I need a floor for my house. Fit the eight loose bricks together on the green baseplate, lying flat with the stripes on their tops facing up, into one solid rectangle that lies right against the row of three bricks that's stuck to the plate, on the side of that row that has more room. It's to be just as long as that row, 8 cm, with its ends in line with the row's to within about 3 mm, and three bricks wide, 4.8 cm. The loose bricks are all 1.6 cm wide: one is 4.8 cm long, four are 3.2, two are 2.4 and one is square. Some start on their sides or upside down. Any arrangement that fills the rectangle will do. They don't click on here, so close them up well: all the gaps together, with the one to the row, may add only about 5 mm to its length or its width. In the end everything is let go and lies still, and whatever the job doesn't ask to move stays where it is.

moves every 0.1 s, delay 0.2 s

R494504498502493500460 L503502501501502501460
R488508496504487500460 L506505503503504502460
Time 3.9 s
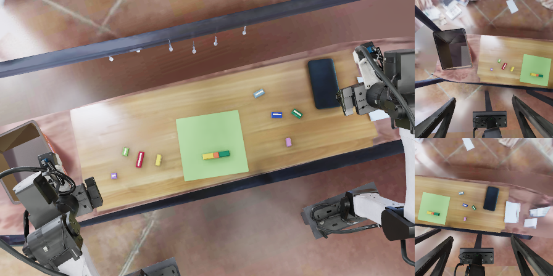C578 R586750331483589543594501534092 L420750273484587546595501531092

R476524498505475501470 L509518511504507502470
R464535499506466501488 L513526518504511502488
R455557500502457501494 L516545526501515500494
R451572502500453501500 L518559533499517499500
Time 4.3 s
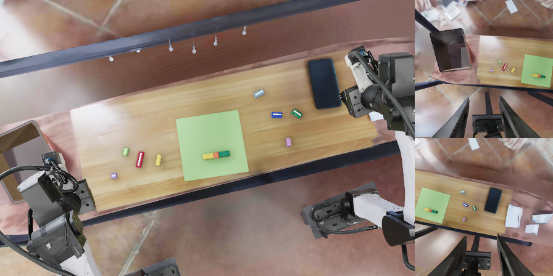C578 R582757331479588543589499546044 L421755275484587547596501529044

R449579501500449501500 L522568535499520499500
R448581500501448502500 L524571536499521498500
R449579498501449502500 L525572534499521498500
R451575498501451503500 L525571535500521498500
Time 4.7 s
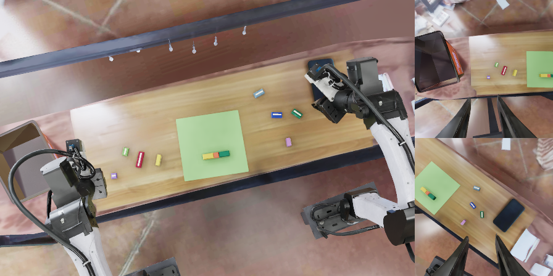C578 R569782334462588530560499580041 L424775287491586550599503514041

R454561504503457503500 L525568533500521498500
R457548510505462504500 L524565531499520498500
R467533508503473504500 L522556526499518498500
R475522508502482504500 L520549523500516498500
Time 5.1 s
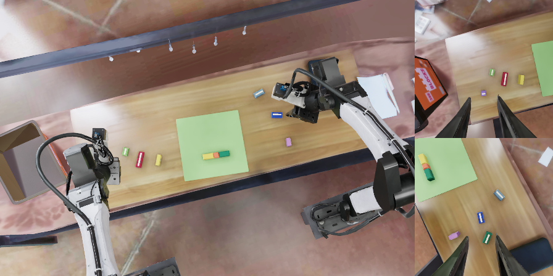C578 R556807336453588510519499598041 L429800299500586550600502495041

R484509504501489504500 L516535517501512498500
R490505498500493504500 L514525512501509498500
R492500498500496504500 L511512507501506498500
R493499499500497503500 L510504505501505498500
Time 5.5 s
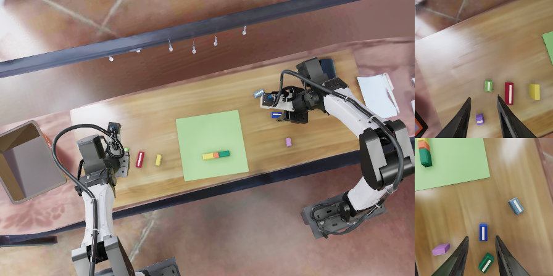C578 R552818335453588499502501600041 L433816306507587549599502483041

R493499499500497503500 L508500504501504499500
R493500499499497503500 L508500504502504499500
R493500499499498503500 L507500504502504499500
R493499499499498503500 L507500503501504499500
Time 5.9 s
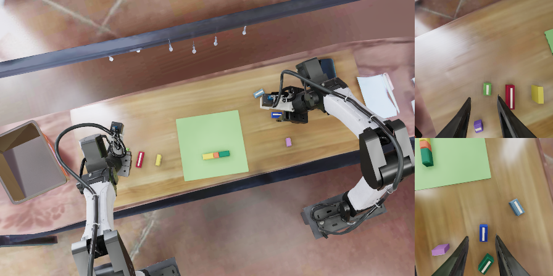C578 R551818335453588499500501600041 L434818307508587548598501482041

R494499499500498503500 L507500503501504499500
R493499499500498503500 L507500503501503498500
R494499499499498503500 L507500503501503498500
R494499499499498503500 L507500503501503498500
R494499499499498503500 L507500503501503498500
R494499499499498503500 L507500503501503498500
R494499499499498503500 L506500503501503499500
R494499500 L504499503
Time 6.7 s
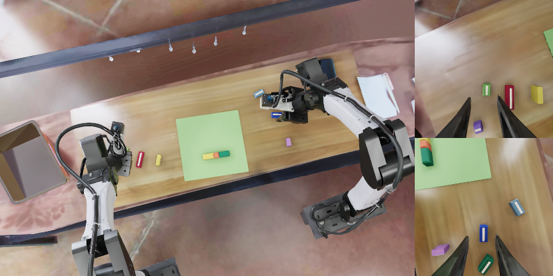C578 R551818335452588499500501600041 L434818307509587548598501481041

R495498500 L502498502
R497498502 L500498502
R498497502 L500498502
R498497502 L500498502
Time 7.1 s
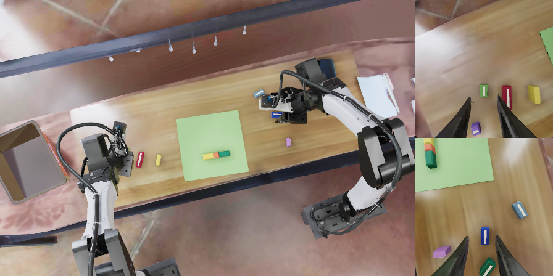C578 R550819334451587497499503600041 L436819307510587548598500479041

R498498503 L500498502
R498498503 L500498502
R498498503 L500499502
R498498503 L500499502
R498498503 L500498502
R498497503 L500499502
R498497503 L500499502
R499497503 L500499502
R499497503 L500499502
R499497503 L500498502
R499497503
R499497503
R505498507502502501500 L494490503504499500500
R511499510502503502500 L488481504508498501500
R507504506501501501500 L493494503505499500500
R503509502 L500508499501500500500
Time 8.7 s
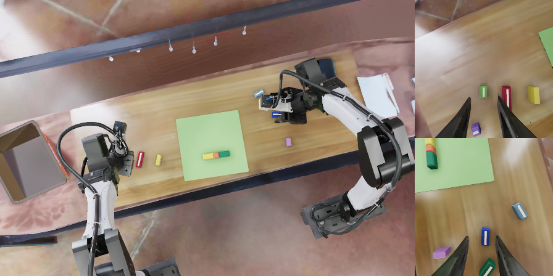C578 R550819335450587497498502600041 L436818308511586549598501478041

R499514498500499500500 L503517496
R499518495 L504522494497501499500
R502520492 L502521493496500499500
R503521489496500499500 L502518494
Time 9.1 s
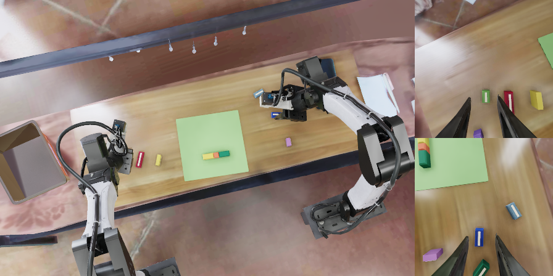C578 R550820338449586500498499600041 L435819310510584553597502478041

R506520488496500497500 L501516492497500500500
R509519488495500495500 L501517489495499500500
R509518487495500495500 L501516489494499500500
R508517488496501496500 L501514491495499500500
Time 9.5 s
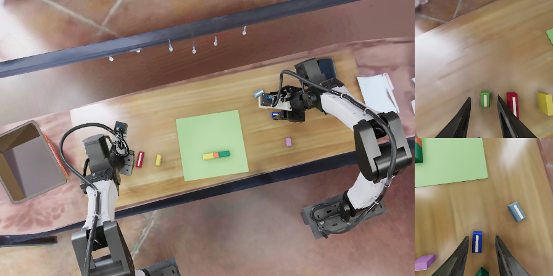C578 R550823338449586500498499600041 L436824309511585551597501477041

R508514489496501496500 L500511492496499500500
R508512490497501496500 L499508493496499500500
R507511491497501496500 L499508493496499500500
R507510491497501496500 L499508493497499500500
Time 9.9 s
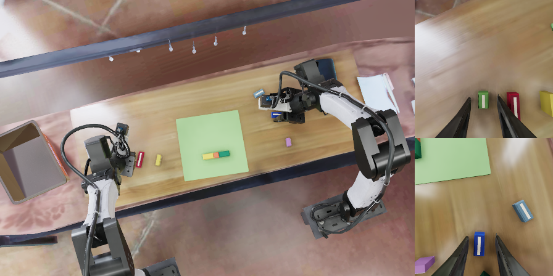C578 R550825337450586498498501600041 L436826309512586549597500477041

R507510491497501496500 L499508493497499500500
R507510491498501496500 L499508493496499500500
R507510491497501496500 L499508493496499500500
R507510491497501496500 L499508493497499500500
R507510491497501496500 L499508493497499500500
R507510491498501496500 L499508492496499500500
R507510491498501496500 L499508492496499500500
R507510491497501496500 L499508493497499500500
R507510491497501496500 L499508493497499500500
R507510491498501496500 L499508493496499500500
R507510491498501496500 L499508492496499500500
R507510491497501496500 L499508493497499500500
R507510491497501496500 L499508493497499500500
R507510491498501496500 L499508493496499500500
R507510491498501496500 L499508493496499500500
R507510491497501496500 L499508493497499500500
R507510491497501496500 L499508493497499500500
R507510491497501496500 L499508492496499500500
R507510491498501496500 L499508492496499500500
R507510491498501496500 L499508493497499500500
R507510491497501496500 L499508493497499500500
R507506492499501497469 L499508493496499500500
R506502494500501497469 L499508493496499500500
R506502494500501497486 L499508493497499500500
R506501494500501497495 L499508493497499500500
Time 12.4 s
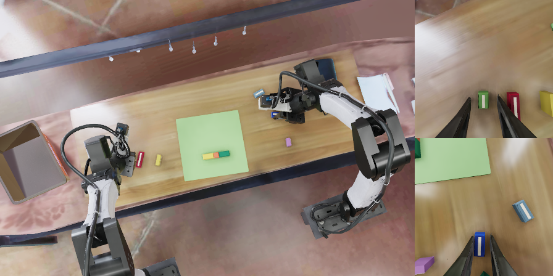C578 R550825337450586498498501600019 L436826309512586549597500477041

R502488498504500500495 L499508493496499500500
R499476501507500503495 L499508492496499500500
R498468503510500504504 L499508493497499500500
R498465504511500504500 L499508493497499500500
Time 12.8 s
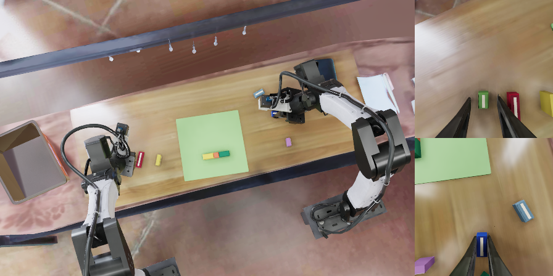C578 R550825337449586499498500600015 L436826309512586549597500477041

R492471498505504501500 L499508492496499500500
R486476493499507497500 L499508493496499500500
R467491479493506495500 L499508493497499500500
R451500473493505494500 L499508493497499500500
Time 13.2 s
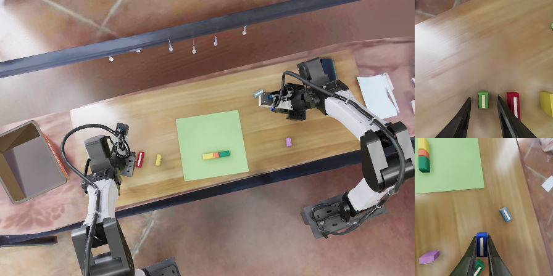C578 R548816338447584505497492600015 L436826309512586549597500477041

R433500468496502496500 L499508493496499500500
R425500467498500498500 L499508492496499500500
R426498469500500499500 L499508493497499500500
R430497472501499500500 L499508493497499500500
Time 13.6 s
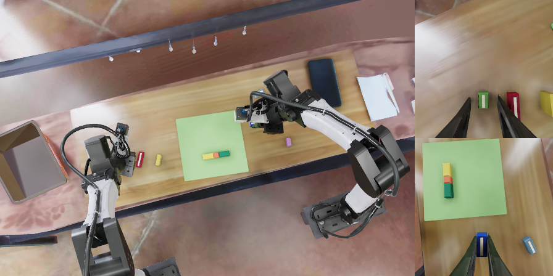C578 R529816325451587496491499600015 L436826309512586549597500477041

R446499481501500500500 L499508493496499500500
R459501489502501500500 L499508493496499500500
R484510495501503498500 L499508493497499500500
R501518498500504497500 L499508493497499500500
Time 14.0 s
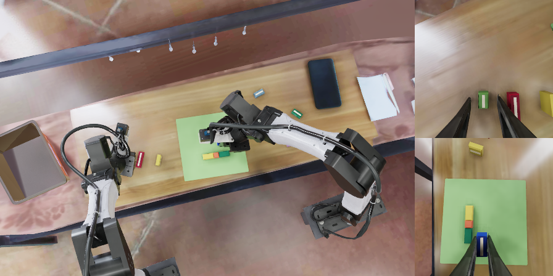C578 R507817312451587491482500598015 L436826309512586549597500477041

R506519499499502498500 L499508493496499500500
R507522496498500498500 L499508492496499500500
R506521495 L499508493497499500500
R506519495498499499500 L499508493497499500500
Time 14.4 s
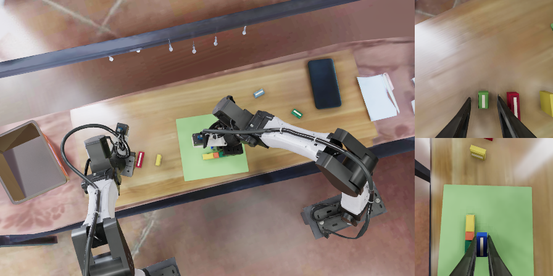C578 R504820311451587491482500598015 L436826309512586549597500477041

R508518495498499497500 L499508493496499500500
R511519495498500495500 L499508493496499500500
R511518495497500495500 L499508493497499500500
R511517495497500495500 L499508493497499500500
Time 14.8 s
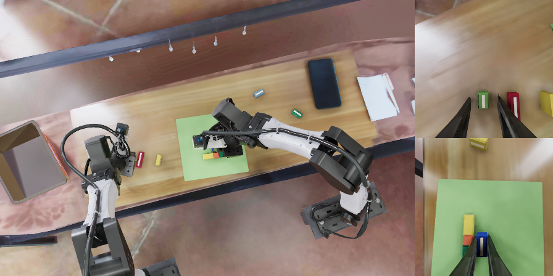C578 R504824310452587490481501598015 L436826309512586549597500477041

R511516495498500495500 L499508493496499500500
R511516496498501495500 L499508492496499500500
R511516496498501495500 L499508493497499500500
R511516496498501495500 L499508493497499500500
R511516495498501495500 L499508492496499500500
R511516496498501495500 L499508493496499500500
R511516496498501495500 L499508493497499500500
R511516495498501495500 L499508493497499500500
R511516496498501495500 L499508493496499500500
R511516496498501495500 L499508493496499500500
R511516496498501495500 L499508493497499500500
R511516495498501495500 L499508493497499500500
R511516495498501495500 L499508493496499500500
R511516496498501495500 L499508492496499500500
R511516496498501495500 L499508493497499500500
R511516495498501495500 L499508493497499500500
R511516496498501495500 L499508493496499500500
R511516495498501495500 L499508492496499500500
R511516496498501495500 L499508493497499500500
R511516496498501495500 L499508493497499500500
R511516496498501495500 L499508492496499500500
R511516495498501495500 L499508493496499500500
R511516496498501495500 L499508493497499500500
R511516495498501495500 L499508493497499500500
R511516496498501495500 L499508493496499500500
R509509497499501497514 L499504494498499501469
R507501498500501499500 L498499495499499501469
R507501499 L498499495499499501486
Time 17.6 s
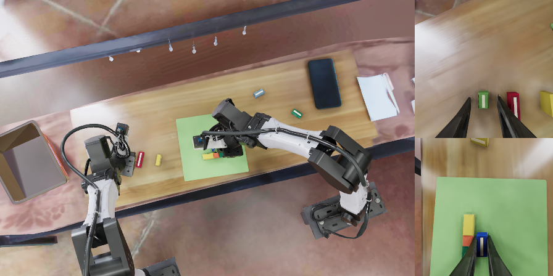C578 R504825310452587490481501598017 L436826309512586550597500477033

R507501498500501498494 L498499495499499501495
R502487500502500503493 L498484501504499502495
R498473501503500507500 L498470506509500503495
R496466502505500508500 L497461507511500503504
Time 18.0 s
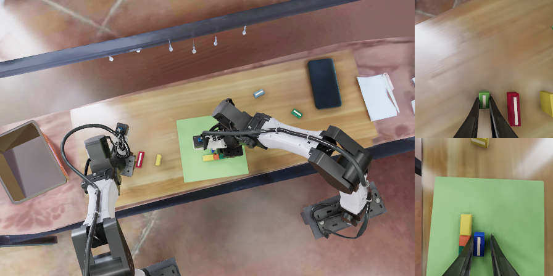C578 R504825310452587490481501598023 L436826309512586550597500477015

R494458504506500510500 L497460507512500503500
R507464505502500510514 L508465506507507503500
R522472506498499509514 L519468505503514502500
R541481504497497513520 L541483502498527502500
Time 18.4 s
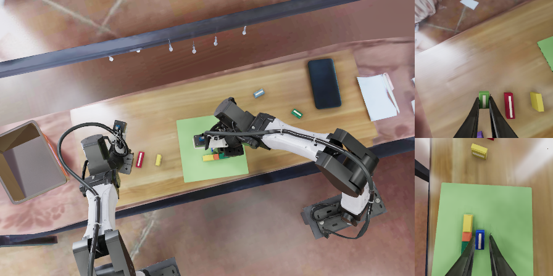C578 R504819310448585492481498598024 L436817311510582557597505477015

R552484504497495517514 L556493502497537501500
R562483500499493524507 L572497502499546501500
R566481498502490530500 L580500503501551501500
R572482498504490532500 L583496504504553501500
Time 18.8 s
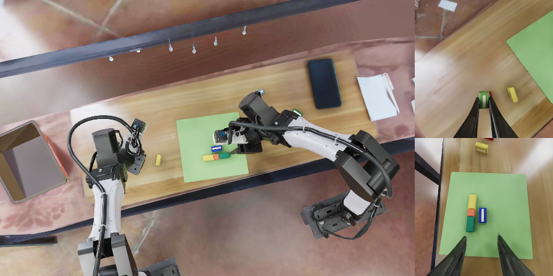C578 R518818312440579488481500598048 L450814311524585547587503450015

R572482499507490532500 L583493505506553501500
R565484506509493529500 L575494505505547500500
R557485515512495527500 L568496504504542500500
R542493514509497520500 L549498504502530499500
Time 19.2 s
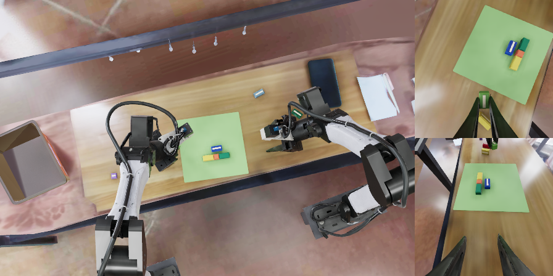C578 R544817313423563485482501598048 L478815311545586526548502412015

R530497516508499515500 L535499504501521499500
R513502507507499509500 L512509499498507501500
R503509498503499505500 L498518495495497504500
R498511495502499503500 L494520495495495504500
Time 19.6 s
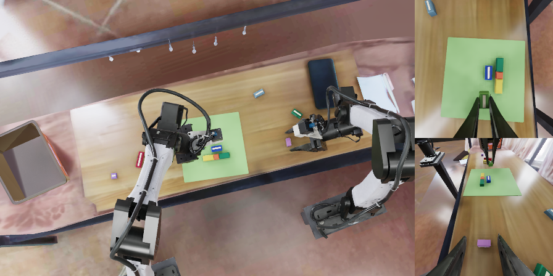C578 R559819314414549483482503598048 L494816312550586510517502402015

R497513494 L494522494496496503500
R498511495 L498518496497498501500
R498509497 L501514497498500499500
R500507496499500500500 L503509497
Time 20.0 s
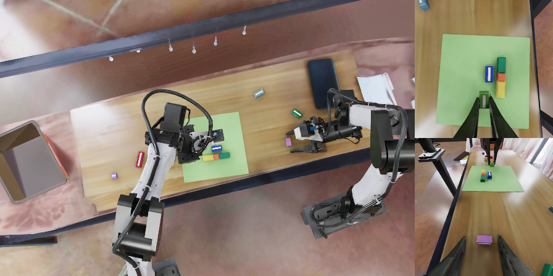C578 R560824313414548483481501598048 L494820312549586510518501402015

R502507495498499498500 L505507494498502498500
R503508494498499497500 L507506492497502498500
R503509495499499497500 L508507492497502499500
R503509495499499496500 L507508492497502499500
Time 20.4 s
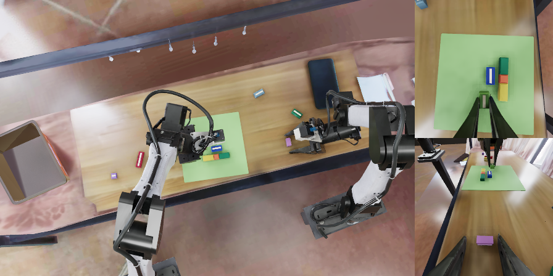C578 R559825313413546483482501598048 L495821313550586511517502402015

R504509495499499495500 L506507493
R504509495499499495500 L503508494
R504509495499499495500 L501510495
R504509495499499495500 L498514493496500501500
